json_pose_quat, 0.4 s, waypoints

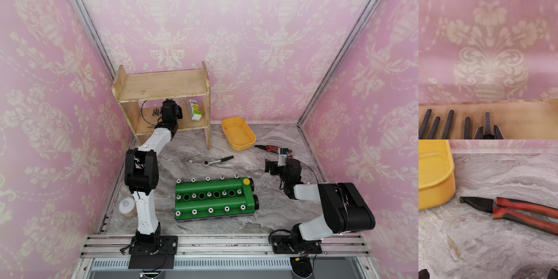R 380 -289 89, 90 3 -44, 2 -100 -2, 95. L 620 266 262, 96 13 -26, 13 -99 1, 9. Camera -122 66 885, 63 0 -77, 0 -100 0
{"right": {"position": [0.380, -0.289, 0.089], "rotation": [0.015, -0.849, -0.005, -0.529], "gripper": 0.095}, "left": {"position": [0.620, 0.266, 0.262], "rotation": [0.038, -0.792, -0.056, -0.607], "gripper": 0.009}}

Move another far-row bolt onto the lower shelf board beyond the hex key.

{"left": {"position": [0.631, 0.271, 0.255], "rotation": [0.043, -0.794, -0.055, -0.604], "gripper": 0.000}}
